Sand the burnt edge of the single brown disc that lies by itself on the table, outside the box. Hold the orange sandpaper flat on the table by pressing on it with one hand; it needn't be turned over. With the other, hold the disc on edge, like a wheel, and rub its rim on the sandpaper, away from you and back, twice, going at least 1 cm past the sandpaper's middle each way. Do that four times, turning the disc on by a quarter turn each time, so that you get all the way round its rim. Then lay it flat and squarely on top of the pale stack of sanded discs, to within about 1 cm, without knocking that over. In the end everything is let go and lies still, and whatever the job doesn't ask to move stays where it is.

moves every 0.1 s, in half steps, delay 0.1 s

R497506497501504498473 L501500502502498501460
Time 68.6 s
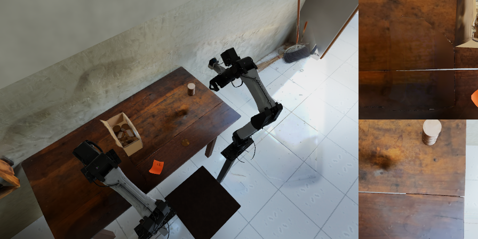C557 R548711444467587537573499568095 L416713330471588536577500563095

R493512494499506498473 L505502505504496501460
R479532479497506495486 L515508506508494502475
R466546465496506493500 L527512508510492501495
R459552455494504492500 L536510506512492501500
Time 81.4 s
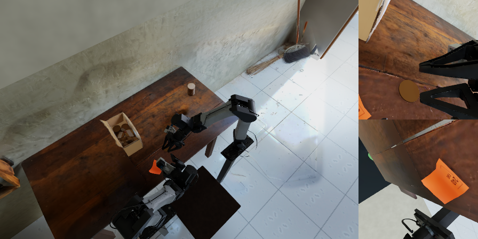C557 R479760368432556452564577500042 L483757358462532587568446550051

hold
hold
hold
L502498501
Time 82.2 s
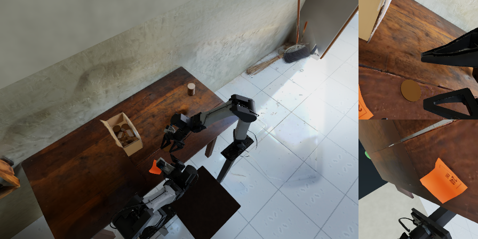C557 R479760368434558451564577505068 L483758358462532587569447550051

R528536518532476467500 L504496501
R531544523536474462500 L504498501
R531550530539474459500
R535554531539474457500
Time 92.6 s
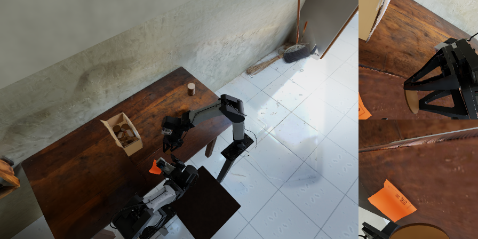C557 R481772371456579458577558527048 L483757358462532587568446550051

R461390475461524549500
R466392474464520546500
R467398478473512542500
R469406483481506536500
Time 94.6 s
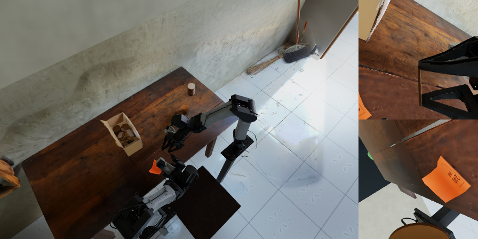C557 R478760367433556452563577501048 L483757358462532587568446550051

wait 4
L502498507502502499500
L505496512502504499500
L502498521502506499500
L500502529502508499500
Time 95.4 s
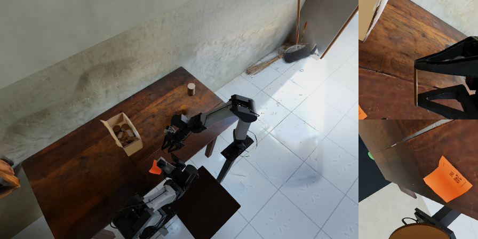C557 R478759367432556451563578501048 L484756359463531588568445548051

L494508536501508498500
L493512540500508500500
L491514539500508500500
L492514537500508500500
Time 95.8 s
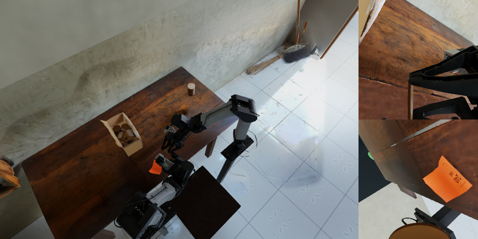C557 R478760367433556451563577501048 L482757364462530588568444548051

L497512526500508500500
L498510522498508499500
L499510518498508499500
L495510517
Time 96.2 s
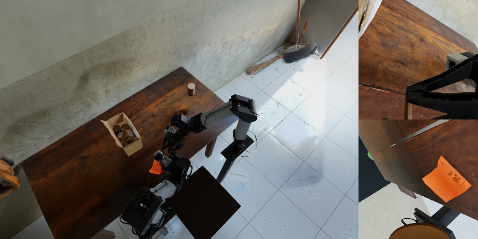C557 R478760367433556452564577501048 L480759369463530588568445548051

L495512517498504499500
L494512513498504501500
L493512510496502501500
L493508509
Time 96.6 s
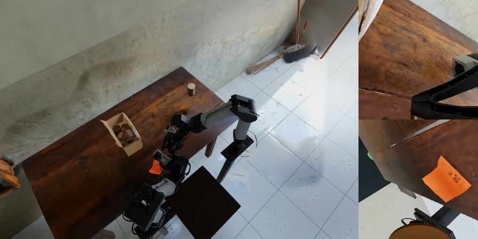C557 R479760367433556452564577501048 L478761370462531587568446549051

L498504506
L501504504
L503502505
L503502505
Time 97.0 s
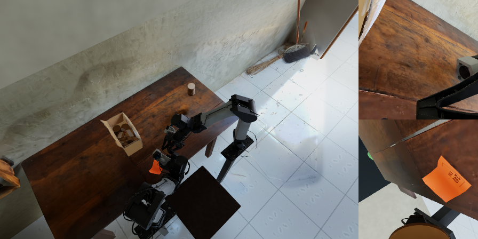C557 R479760367433556452564577501048 L478761371461532587568446550051

L503502505
L503502505
L501502502
hold
hold
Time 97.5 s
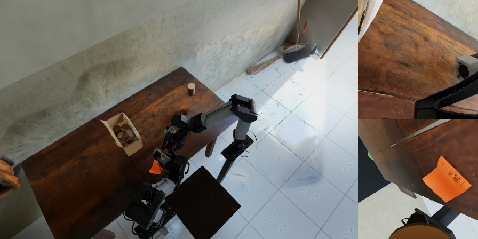C557 R479760367433556452564577501048 L478761371463532587568446549051

hold
hold
hold
hold
L499502498499498502460
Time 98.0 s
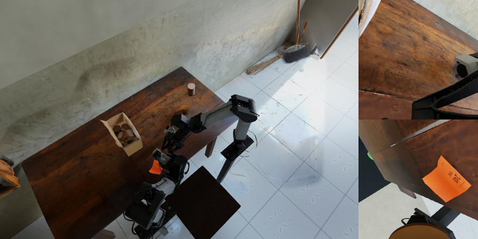C557 R479760367433556452564577501048 L478761371463532587569446549051

L499502498499498502460
L499502498499498502469
L499502498500498500489
hold
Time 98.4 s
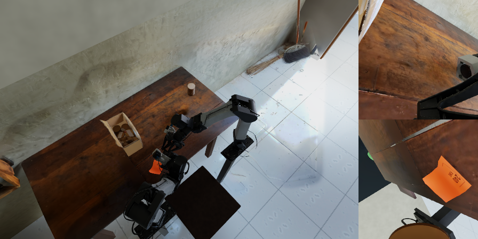C557 R478760367433556452563577501048 L477762371462532587568446549002

hold
hold
hold
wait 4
R500502500498500499514
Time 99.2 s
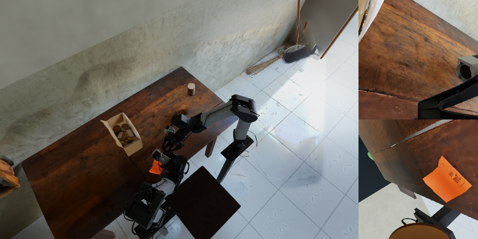C557 R478759367433556452563577501048 L477761371462532587568445549002

R500502500498500499513
R500502500498500499509
hold
hold
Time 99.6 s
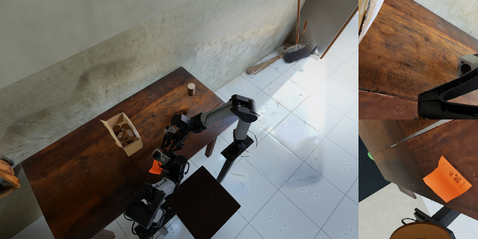C557 R478759367432556452563577501060 L477762371462532587569447550002

hold
R502502501 L499496502502500499499
R504502501 L498496501505502497499
R508500500500496500500 L488506492502500499499
R515500500502492501500 L478516481500500500499
R514506494509476507500 L467534464488496511499
R513512491516462511500 L459540453480492519499
R507520490521454512500 L465534448473490528499
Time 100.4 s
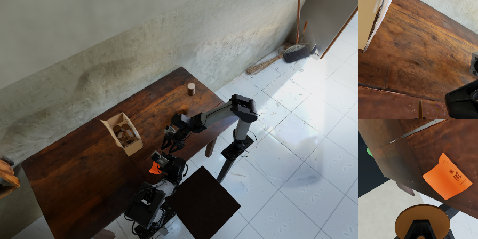C557 R479759366434555449561579505061 L475765368461534585570450552002

R501528488524448511500 L467532441469486535499
R503534488523448508500 L470532437466486538499
R507536490523448508500 L472528438468484539499
R509536490521450508500 L472518446472484534499
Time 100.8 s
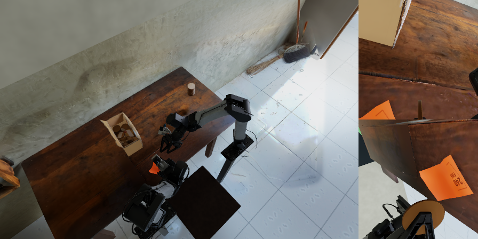C557 R477761365442557441552581527061 L471770361452539578574470560002

R512534489519454507500 L474512453477484531499
R513530491513462504500 L475512457480486526499
R512526493512466501500 L478512461483488524499
R510524494510470501500 L481510465485488523499
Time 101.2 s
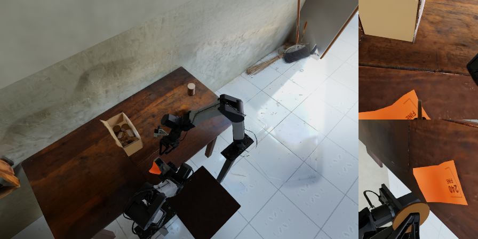C557 R476765364451560436541580544061 L470773355444542571574488566002

R505522495510472501500 L486506469488490521499
R511520497504478499500 L486502477491490516499
R509518496503486497500 L488498484495494511499
R507514498499490496500 L494498492498496508499
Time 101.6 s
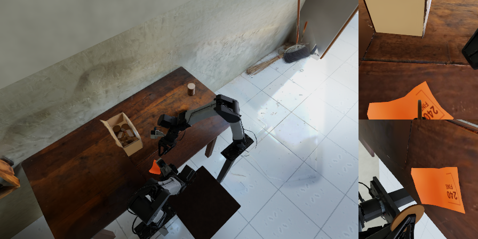C557 R474766363456562435532579552061 L470775352439542567573498568002

R500512500499494496500 L499498496500498506499
R502510499499494496500 L499498498500498506499
R507512498497496495500 L495496496502496507499
R511512499498496493500 L493494496503496505499
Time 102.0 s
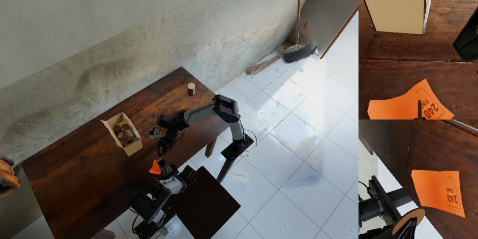C557 R473766363457562434531579554061 L470775352439543567574499568002

R511512499498496493500 L493494496503496505499
R511512499498496493500 L491492493503496505499
R511512499498496493500 L493494496
R511510499498498493500 L495496496
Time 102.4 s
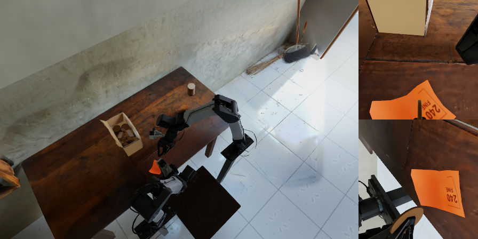C557 R473767363458562434531578554061 L470775352438541566573500569002

R508506500
hold
hold
hold
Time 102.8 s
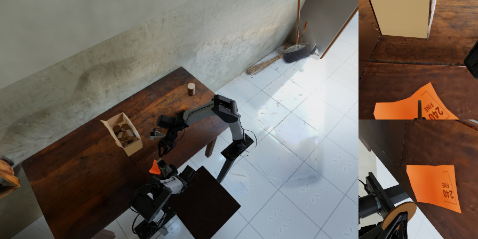C557 R475768363460563433532578554061 L469774351436540566572500569002

hold
hold
R490504499499500502460
R482508497501502504460
R472522490500502506460
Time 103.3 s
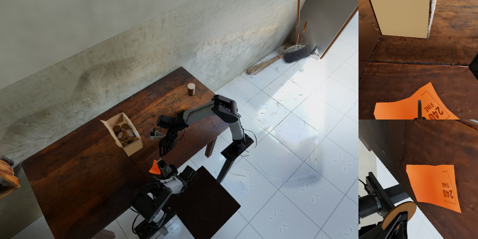C557 R475768363460563433532578554032 L469774351436540566572500569002

R461532485500502508478
R456548479500502506492 L506500508503506497499
R454556470 L510498517508510492499
R466546474 L505500520516516488499
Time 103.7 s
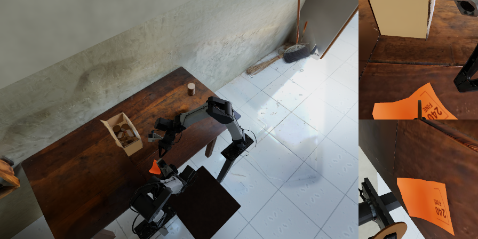C557 R471775362460562433532579553000 L470774352437540567573499569002

R478536483503502505500 L499502518523522486499
R483526495502502507500 L494514515516520488499
R486528498503502505500 L498522516508518492499
R494534500 L507522519501514496499
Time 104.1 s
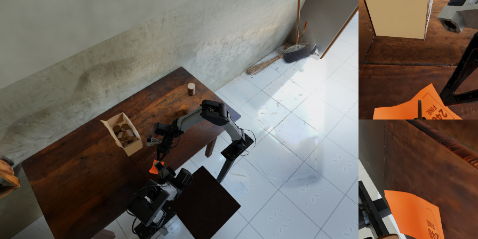C557 R468781360460561432531579553000 L467777352442537573577495564002

R500532500 L509528511494510500499
R502524501 L509524507492508500499
R506524500 L505522504492506500499
R510528501 L507518506492504498499
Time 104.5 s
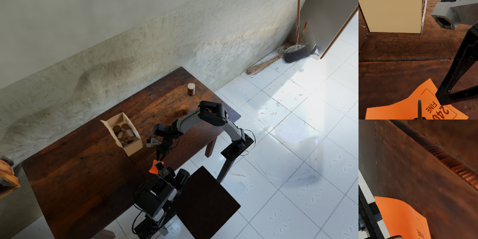C557 R468784360459561432530579553000 L467781352443538573579499561002

R512532501 L507518506492504500499
R515530500503502497500 L507520506492504500499
R515530500 L505522504492504500499
R515530500504502495500 L504522501490504499499
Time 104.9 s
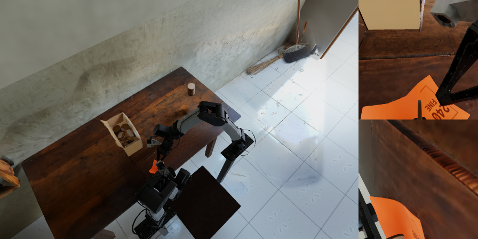C557 R468785360459560432529580553000 L467782353442538572579502561002

R516530501504502495500 L504524499490506499499
R516530501504502493500 L504524499488506497499
R516530501504502493500 L505522497489506495499
R516528501504502493500 L507522498489506495499
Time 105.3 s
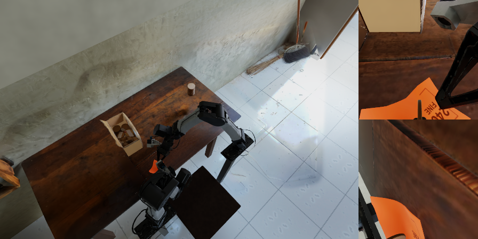C557 R468785360458560432529580553000 L467782353441536572578503562002

R516530501504502493500 L507522498489506495499
R516528501504502493500 L507522498490506493499
R516528502503502490500 L505520497490506493499
R515526504503504488500 L505520497490506493499
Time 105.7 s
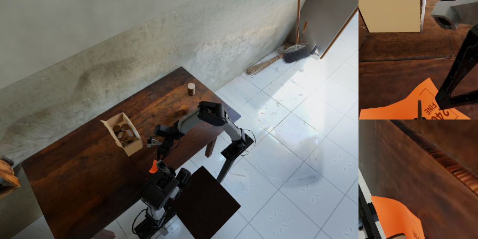C557 R468785360457559431527581552000 L467782353441536572578504562002

R515526504503504488500 L505520497490506493499
R515526504503504488500 L505520497490506493499
R513526504503504488500 L505520497489506495499
R513526504503504488500 L505520497489506495499
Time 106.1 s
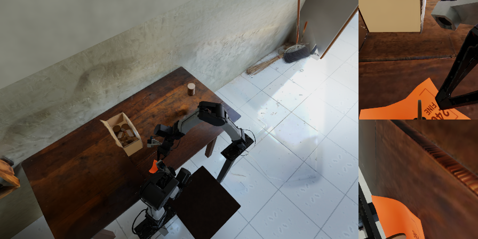C557 R468785360457558431527581552000 L467782354441536572578504562002

R513526504504504487500 L505520497489506495499
R513526504504504487500 L505520497489506495499
R513526504504504487500 L505520497491506493499
R513526504504504487500 L505520497491506493499
R513526504504504487500 L505520497491506493499
R513526504505504489500 L505520495491506495499
R513526504505504489500 L505520495489506495499
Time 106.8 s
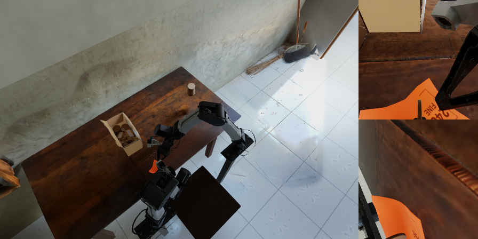C557 R468785360457558431527581552000 L467782354441536572578504562002

R515526504504504487500 L502508501496504491499
R513526504504504487500 L497494503502500486499
R513526504504504487500 L487496515502494486499
R513526504504504487500 L477498523503488490499
R513524504504504487500 L471500529501482496499
R513526504504504487500 L472502527501482498499
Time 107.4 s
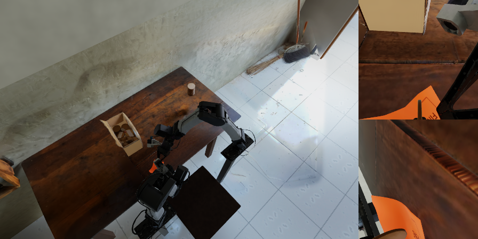C557 R468785360457558431527581552000 L465782356440539569575498566002

R513526504506504487500 L478502521500486500499
R513524504505504489500 L479500515500490500499
R513524504505504489500 L482500512500490500499
R513524504505504489500 L482500512500490500499
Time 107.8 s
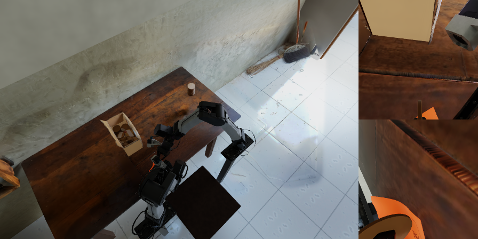C557 R468785360457558431527581552000 L461782360435540565570497571002

R513524504505504489500 L484500512500492500499
R513524504505504489500 L485500508502492501499
R513524504505504489500 L485500508502492501499
R513524504505504489500 L485500510502492501499
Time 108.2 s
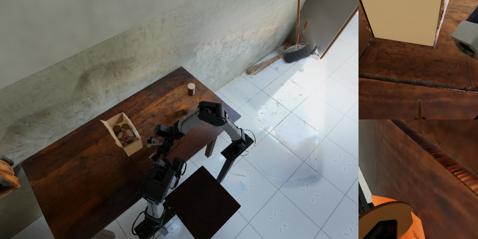C557 R468785360457558431527581552000 L459782362433540562567497574002

R513524504505504489500 L486500506501494502499
R513524504505504489500 L489500501
R513524504505504489500 L494500498
R513524504505502489500 L495500496
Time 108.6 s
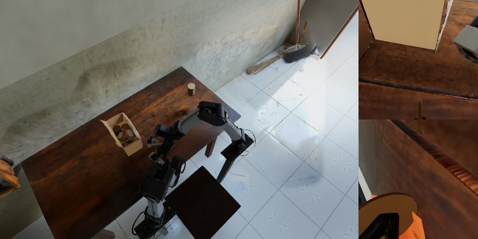C557 R468785360457558431527581552000 L458782363432540561565496576002

R513524504505502489500 L495500496
R513524504505502489500 L495500496
R513524504505504489500 L495500496
R513524504505504489500 L495500496
R513524504505502489500 L495500496
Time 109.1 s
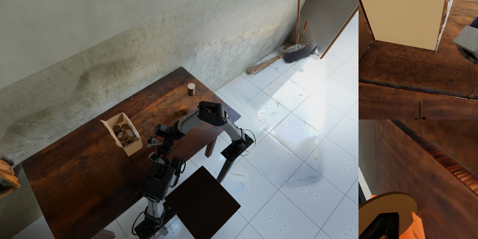C557 R468785360457558431527581552000 L458782364431539561565496576002

R513524504505502489500 L495500496
R513524504505502489500 L497500495
R513524504505502489500 L497500495
R513524504505502489500 L497500495
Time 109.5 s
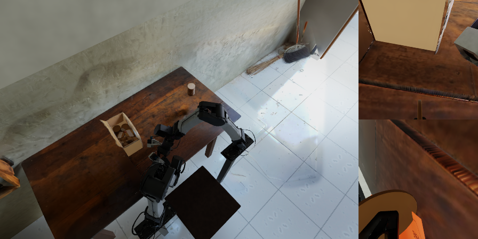C557 R468785360457558431527581552000 L458782364431539561565496576002

R513524504505502489500 L503502490498502501499
R513524504505502489500 L508506488495504503499
R513524504505502489500 L521506479493510502499
R513524504505502489500 L529510471493516502499
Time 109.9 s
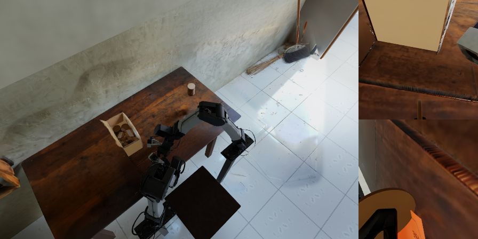C557 R468785360457558431527581552000 L457782363431538561565497576002

R513524504505502489500 L539510465491522502499
R513524504505502489500 L539512465492524500499
R513524504505502489500 L535512471490522497499
R513524504505502489500 L532512476491520495499
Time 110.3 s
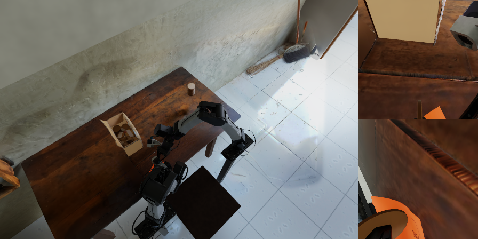C557 R468785360457558431527581552000 L461782358434536566571500571002

R513524504505502489500 L530512482491518495499
R513524504505502489500 L529512485493518494499
R512524503505502489500 L529510487493516494499
R513524504505502489500 L526510489493516494499
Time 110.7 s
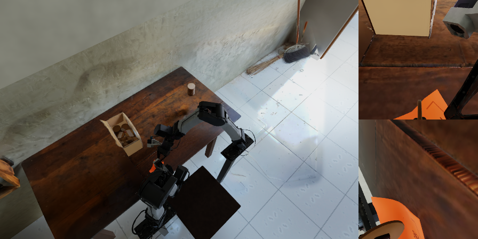C557 R468785360457558431527581552000 L464782355438537569575502566002

R513524504505502489500 L526510489493516494499
R513524504505502489500 L526510489496516493499
R513524504505502489500 L525508493496514493499
R513524504505502489500 L521508498496510493499
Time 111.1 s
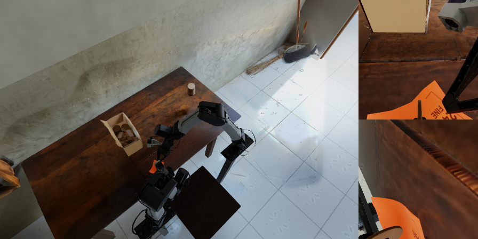C557 R468785360457558431527581552000 L465782353441537572578502563002

R513524504505502489500 L518508501496508493499
R513524504505502489500 L518508501496508493499
R513524504505502489500 L518508501496508493499
R513524504505502489500 L518508501496508493499
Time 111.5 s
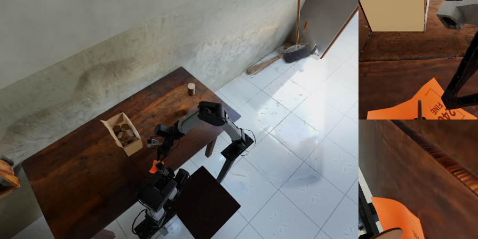C557 R468785360457558431527581552000 L466782352442537572578503562002

R513524504505502489500 L516508502496508493499
R513524504505502489500 L513508504496506493499
R513524504505502489500 L512508503498504493499
R513524504505502489500 L510506503498504493499
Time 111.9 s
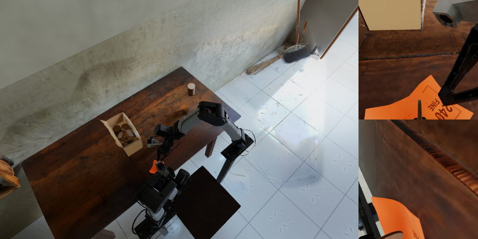C557 R468785360457558431527581552000 L467782352443538573579503561002

R512524503505502489500 L510506503499504496499
R513524504505502489500 L508506502
R513524504505502489500 L507506504
R513524504505502489500 L505506504
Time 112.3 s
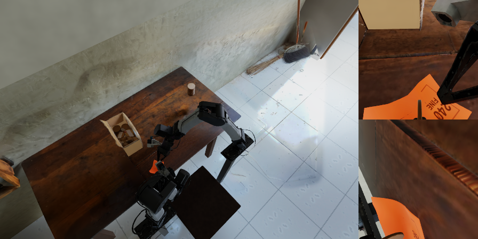C557 R468785360457558431527581552000 L467782352444539573580503560002

R513524504505502489500 L506506502
R513524504505502489500 L506506502
R513524504505504489500 L504506501
R513524504505502489500 L506506502
R513524504505502489500 L506506502
R513524504505502489500 L506506502
R513524504505502489500 L506506502
R512524503505502489500 L506506502
R513524504505502489500 L498502508499498496499
R513524504505502489500 L492500514502492494499
R513524504505502489500 L482500526502486494499
R513524504505502489500 L474500534502480494499
R513524504505502489500 L465502534502478499499
R513524504505502489500 L459504528502476501499
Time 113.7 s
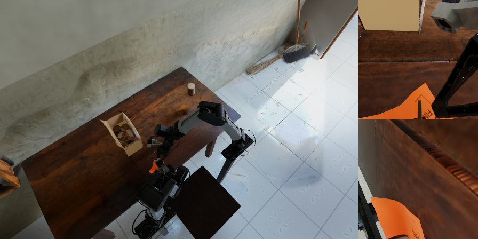C557 R468785360457558431527581552000 L466782357442540571577498564002

R513524504505502489500 L456502523501476504499
R513524504505502489500 L454502522501476504499
R513524504505502489500 L456502515498480506499
R513524504505502489500 L461502506498482506499
